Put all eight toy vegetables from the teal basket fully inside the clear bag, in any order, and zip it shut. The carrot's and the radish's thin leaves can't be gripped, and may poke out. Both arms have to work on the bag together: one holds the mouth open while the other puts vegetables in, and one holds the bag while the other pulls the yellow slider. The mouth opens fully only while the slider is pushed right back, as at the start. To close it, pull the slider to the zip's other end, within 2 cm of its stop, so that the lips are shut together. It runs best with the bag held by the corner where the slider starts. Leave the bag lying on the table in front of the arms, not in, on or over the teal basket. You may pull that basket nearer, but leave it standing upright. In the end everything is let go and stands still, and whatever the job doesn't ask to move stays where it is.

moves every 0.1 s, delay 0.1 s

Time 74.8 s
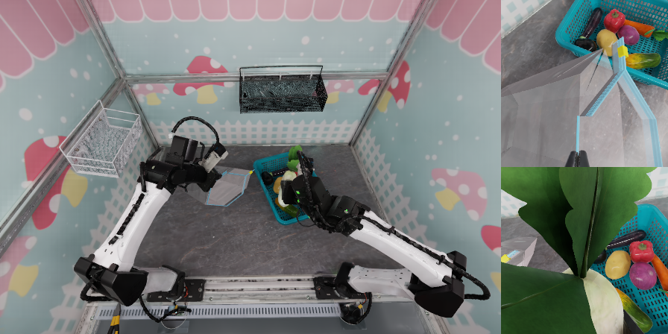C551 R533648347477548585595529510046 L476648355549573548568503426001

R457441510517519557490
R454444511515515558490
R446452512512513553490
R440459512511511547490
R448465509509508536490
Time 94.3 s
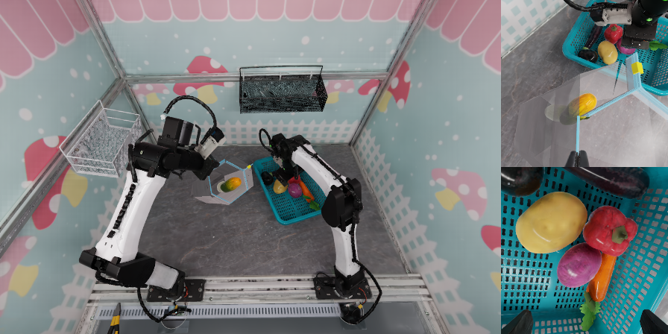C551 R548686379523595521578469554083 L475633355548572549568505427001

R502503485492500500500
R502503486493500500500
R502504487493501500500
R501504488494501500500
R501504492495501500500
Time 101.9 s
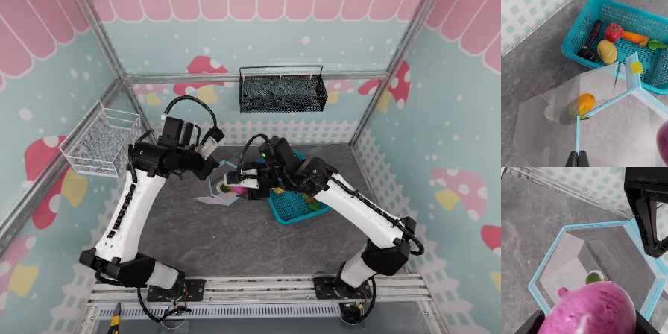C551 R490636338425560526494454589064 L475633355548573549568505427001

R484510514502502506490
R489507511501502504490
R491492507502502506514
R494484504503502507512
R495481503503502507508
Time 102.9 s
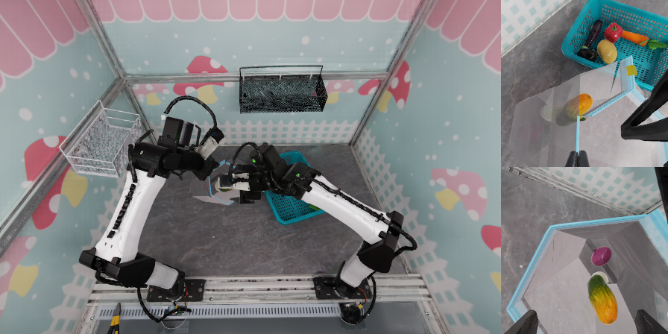C551 R485644341425560527495455589075 L475633355548573549568505427001

R500487500502501503500
R501488500502500502500
R501488500502500502500
R501489500
R501493499
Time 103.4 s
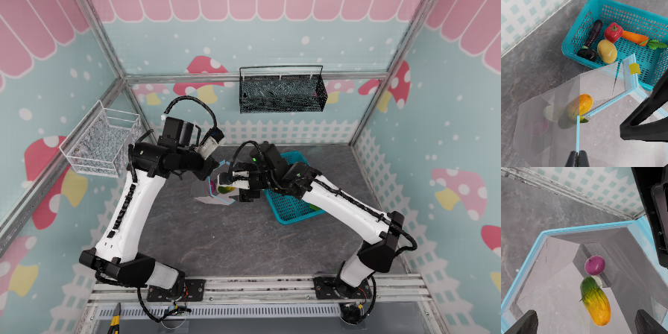C551 R485642341424558528497454588075 L475633355548573549568505427001

R502497499
hold
hold
R500502499
R500502499
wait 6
R511500493497501497500
R522498487495502495500
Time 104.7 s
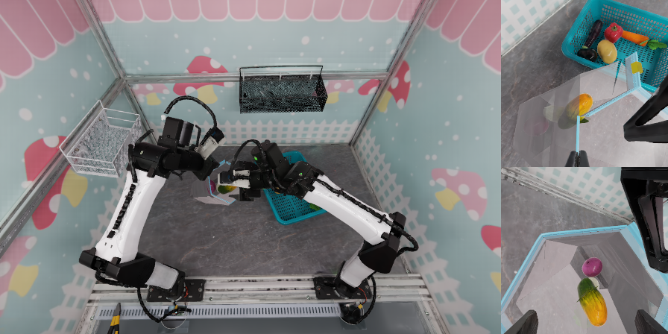C551 R486641341424558528497453588075 L475633355548573549568505427001

R542495487492508494492
R557492489490514494492
R572503500487522493484
R580518509483528490484
R578534515481531488484
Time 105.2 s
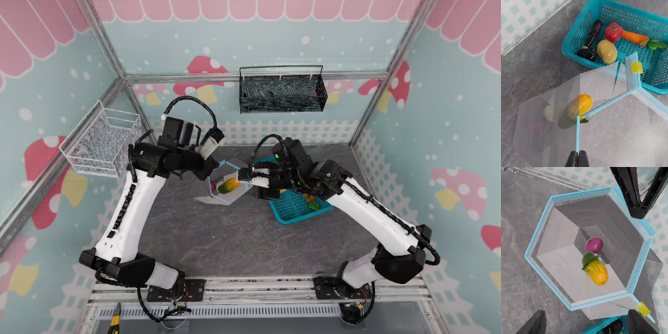C551 R507634339431563536511459591055 L475633355548573549568505427001

R572545517479531487490
R565550524479534488495
R561548531481537489500
R557551536483541490500
R554556539484545489500
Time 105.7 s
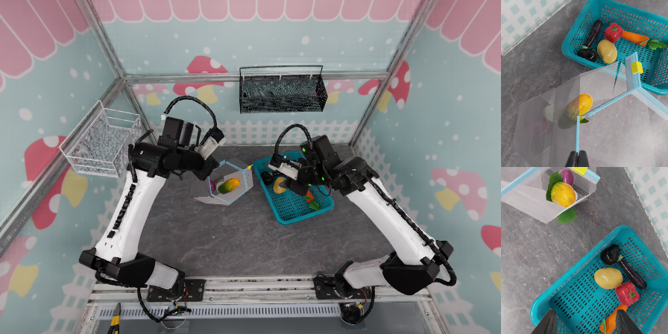C551 R534644350458576549547472584045 L475633355548573549568505427001

R549568542482546488500
R546575545481547487500
R543578544480547487500
R540576540481547487500
R534571537482543487500
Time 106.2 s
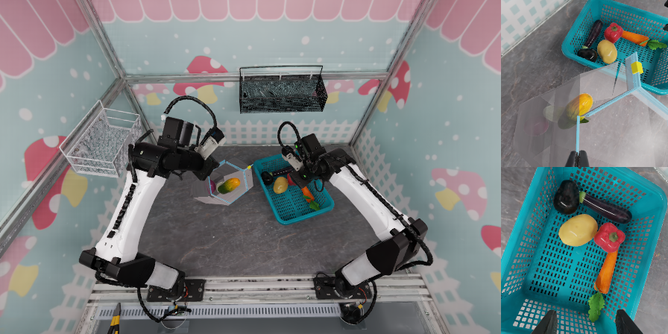C551 R550668367497590543582477552045 L475633355548573549568505427001

R529562536484539488500
R521546531488528491500
R516535523491518493500
R512522508493510495500
R508514499495506496500
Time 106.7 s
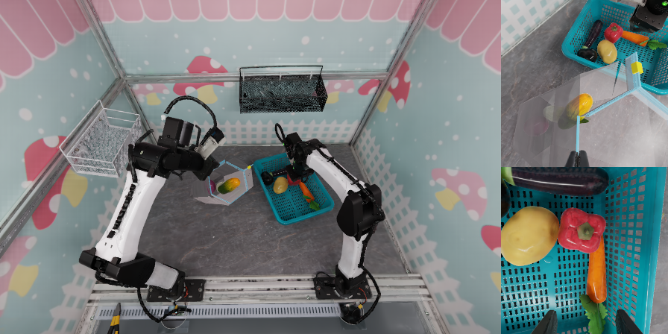C551 R555684381517594530593475527045 L475633355548573549568505427001

R507512495495504496500
R507513494494503496500
R506513494494502496500
R506513495494502496500
R505513496495502497500
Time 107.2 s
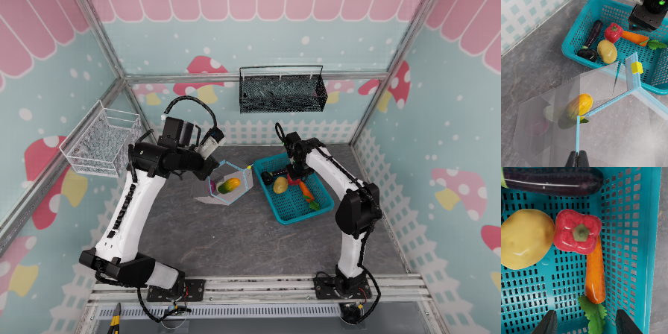C551 R556684380519594528593474526045 L475633355548573549568505427001

R504509497496501498500
R503504498
R502502499
R501501499
hold
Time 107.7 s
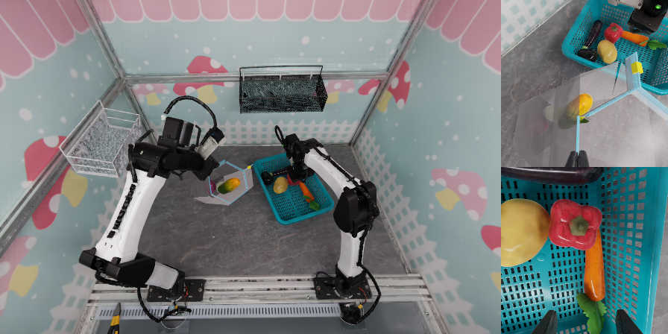C551 R557687380521595525593473526045 L475633355548573549568505427001

hold
R500507510504499501500
R500514520508498503500
R508530522508498503500
R515541521507498502500
R515544517505498502500
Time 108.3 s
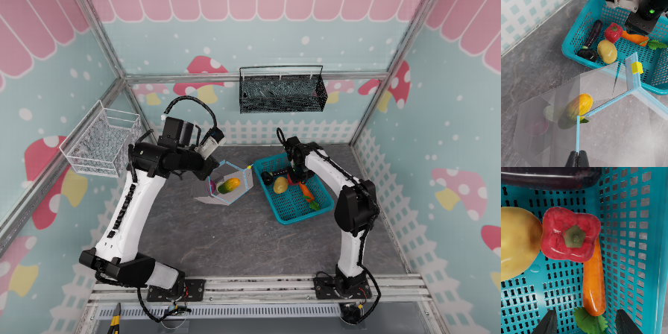C551 R561696382521594526593472524045 L475633355548573549568505427001

R511541515504498502500
R502536513504498502500
R497537509501497502500
R496532505500497501500
R497526503499498501500
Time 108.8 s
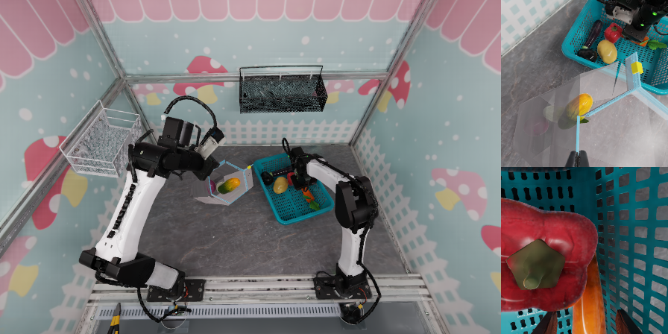C551 R565711385522594526593471523045 L475633355548573549568505427001

R498518501499498501500
R498514500499497501500
R502509500499498501492
R505506501499498501492
R504505501499498502484
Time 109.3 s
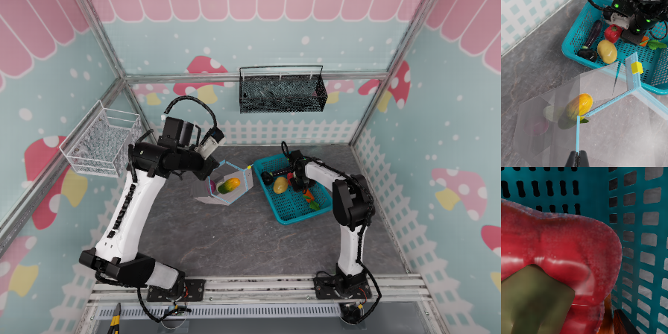C551 R566714385523594525593471523038 L475633355548573549568505427001

R501505500500498502484
R498505499500498502484
R496505499500498502484
R496505499500498502484
R496505499500498502485
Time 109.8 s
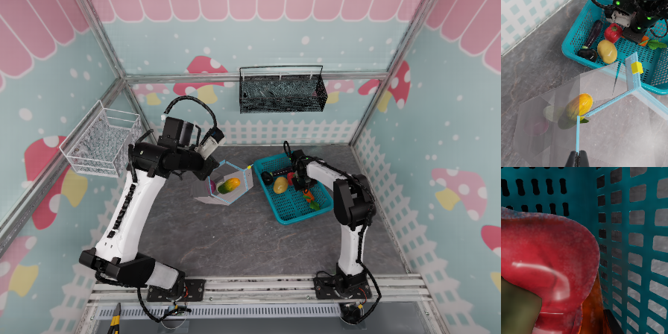C551 R568714385523594525593471523025 L475633355548573549568505427001

R497504499500498501492
R497503499500498501492
R497503499500498501492
R498503499
R498503499
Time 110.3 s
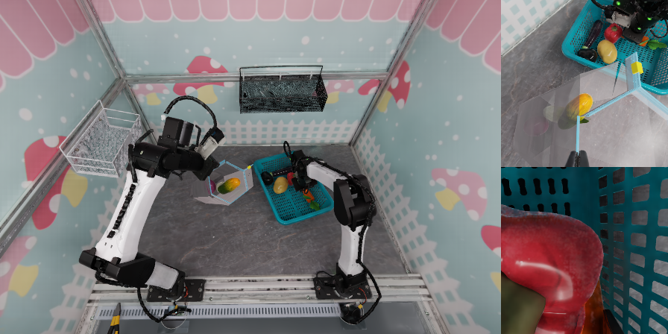C551 R568714385522594526593471524025 L475633355548573549568505427001

R498503499
R498503499
R498503499
R498503499
R498503499
R498503499
R500493488494500499490
R502483477489500498490
R501460473488500497490
R501438472488500497490
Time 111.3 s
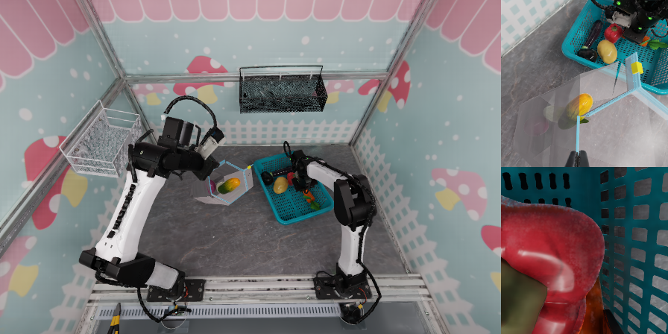C551 R568713383523595520592472526025 L475633355548573549568505427001

R495419490497501500490
R488407505506502502490
R484406502510505505490
R483412493510508506490
R481419481519515514490
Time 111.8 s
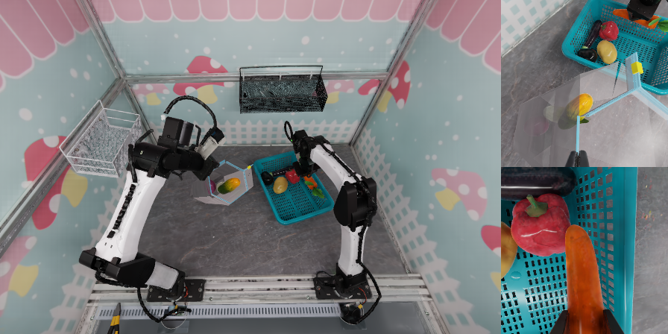C551 R564686387520594526594474522025 L475633355548573549568505427001

R478418477529521521490
R481417465534525524490
R482414463538526525490
R485415462540528525490
R488417462540530524490
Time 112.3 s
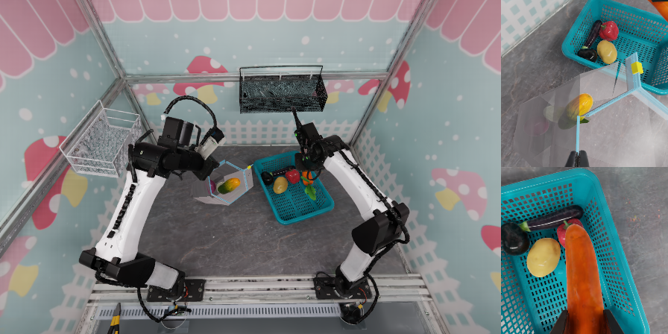C551 R555656373507583556600495494025 L475633355548573549568505427001

R485415466542530525490
R482413468545530527490
R476423470542527529490
R471433471540525531490
R466446477531520533490
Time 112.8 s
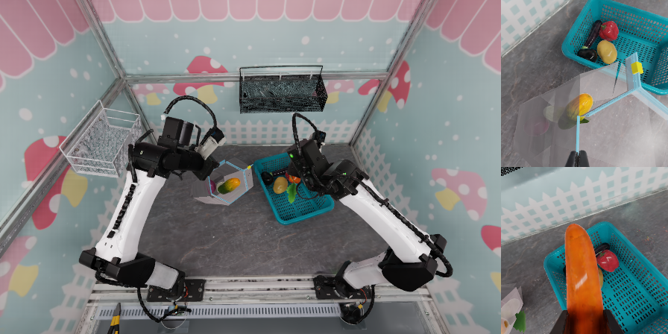C551 R540631357503551586593530479025 L475633355548573549568505427001

R464455482525515535490
R458463487520512534490
R449469489517510533490
R442475489514508526490
R441476489511506521490
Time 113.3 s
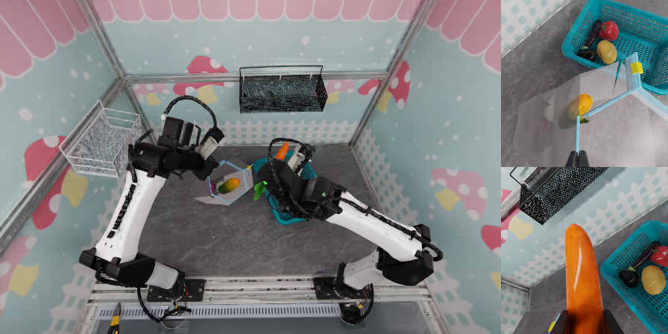C551 R520625350496535594579559482025 L475633355548573549568505427001

R449478491509505517490
R456481493507504514490
R466492496506504511490
R470502497506504510490
R476513497505504507490
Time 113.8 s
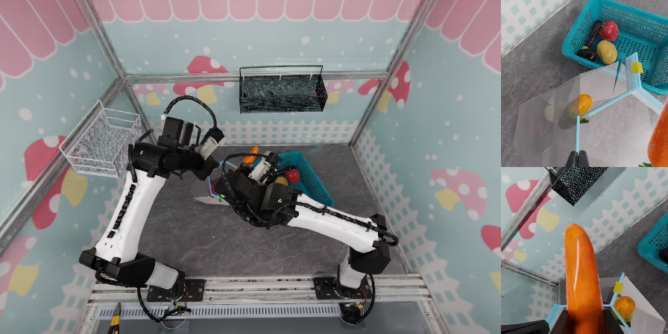C551 R496627347491530595571569485025 L475633355548573549568505427001

R478519497504504505490
R484518497503503502490
R489513497503503500490
R496502498503503501514
R500493498504503503512
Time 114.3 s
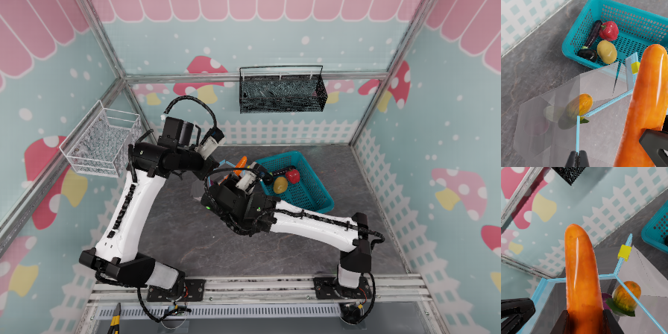C551 R489637347491530595572568485027 L475633355548573549568505427001

R502490498504503503509
R503491498504503503500
R503490497503503502500
R504490497503503502500
R503490497503503502500
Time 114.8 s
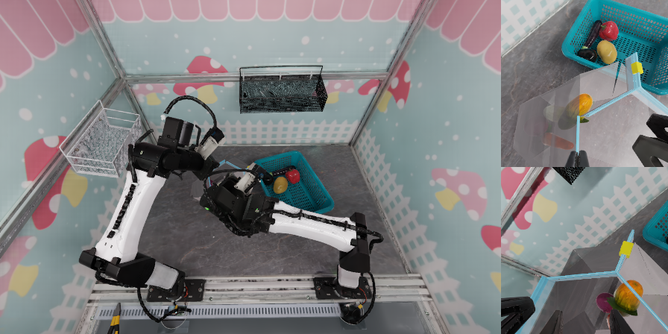C551 R489637347492529595571569485036 L475633355548573549568505427001

R503492498502502501500
R502493499
R501495500
R501497500
hold
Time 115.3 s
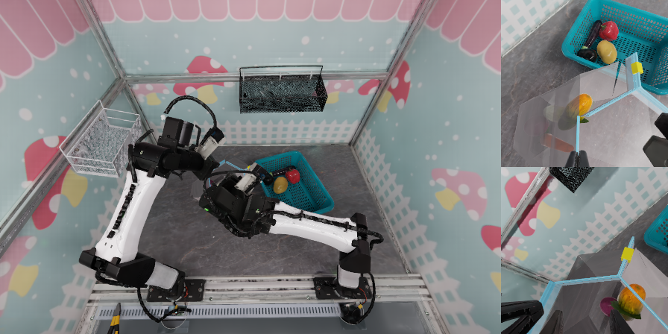C551 R489634346493526596569571485036 L475633355548573549568505427001

R500502500
R499502500
hold
hold
hold
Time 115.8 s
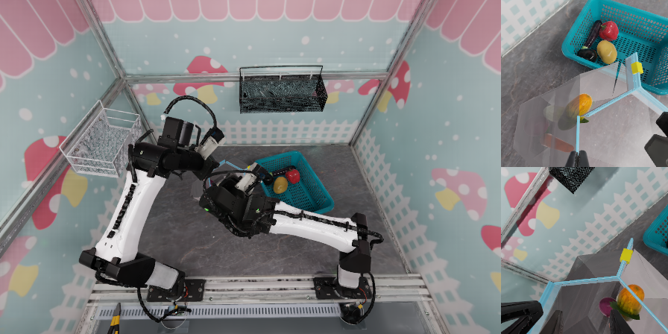C551 R489635346494527596570570485036 L475633355548573549568505427001

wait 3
R502496491
R506491482499499498500
R513490477496491487515
R521493477494485477515
R538504495492478465508
R552509508490472459500
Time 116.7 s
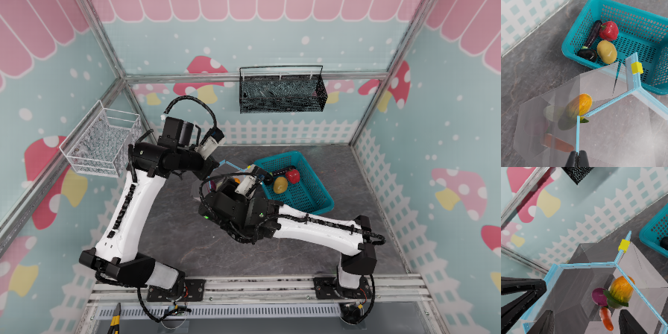C551 R492633339487533594582557491050 L475633355548573549568505427001

R562518518489470456500
R564521525489471456500
R560526523489470456500
R556529521488469456500
R556530522489469456500
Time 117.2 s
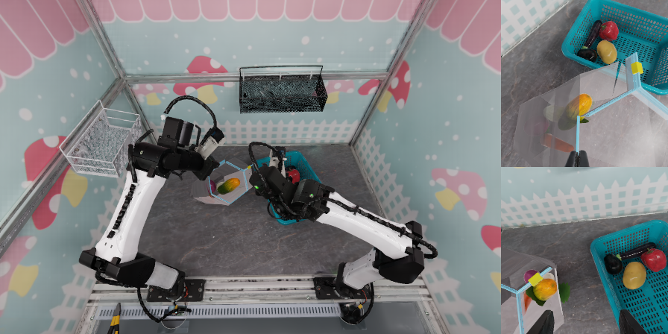C551 R518638350486551585599514508050 L475633355548573549568505427001

R558529523489470458500
R555528524489472458500
R551527526489473459500
R537528526489471461500
R526530530489469463500
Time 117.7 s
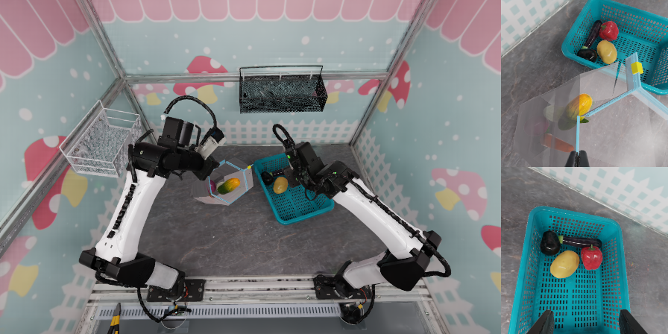C551 R546648364500569572585462536050 L475633355548573549568505427001

R512531530489462469500
R506528531490457476500
R503525529490454482500
R499524529490453486500
R493527529489453487500
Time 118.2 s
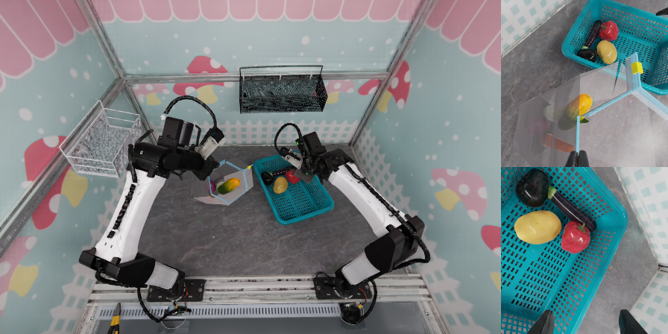C551 R554663376499583556544450574050 L475633355548573549568505426001

R489530527487454488500
R486535524485454487500
R485538521483455487500
R486539519482457487500
R488538518481460488500
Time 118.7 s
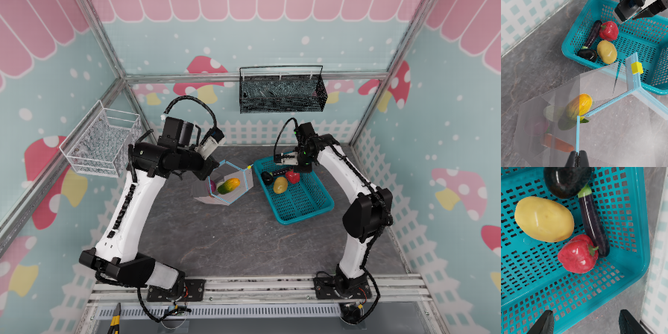C551 R550677390492593537492462592050 L475633355548573549568505426001

R490532517484468491500
R491526516487476495500
R493516511492485499500
R494508510496491501500
R498504501496495502500
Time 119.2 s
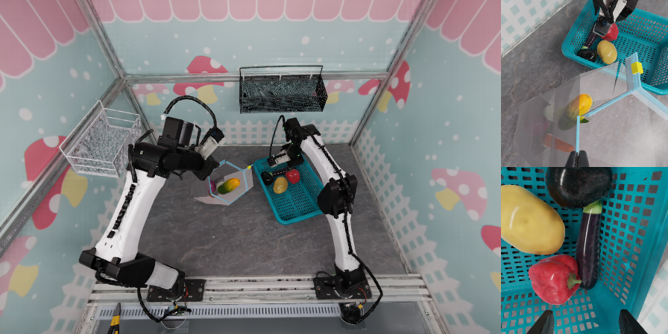C551 R545686402493596527463472589050 L475633355548573549568505426001

R500502497496497503500
R501504492495498503500
R501505493495499503500
R501505494495499503500
R501504494495499503500
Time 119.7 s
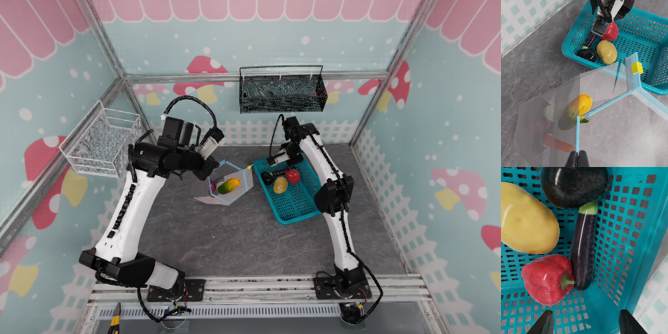C551 R545686403492596527462472588050 L475633355548573549568505426001

R501504495496499503500
R500503497
R499502498
R499502498
R500502499
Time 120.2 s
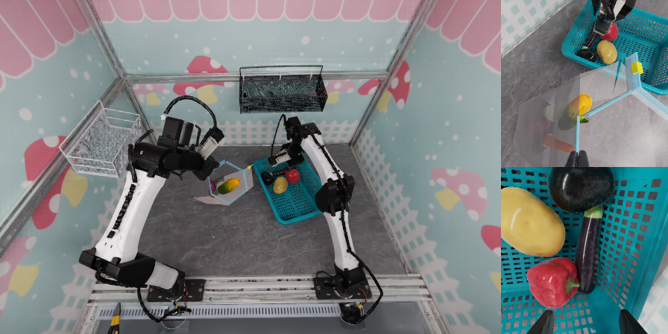C551 R545687402489597524462474589050 L475633355548573549568505426001

R500502499
hold
hold
hold
hold
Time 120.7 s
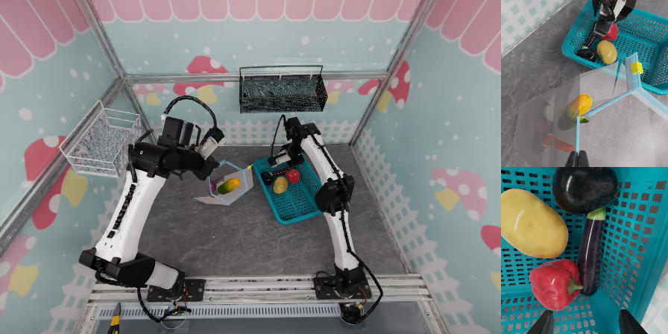C551 R545687401489597523462475589050 L475633355548573549568505426001

hold
hold
R500499501
R500498502
R500498502
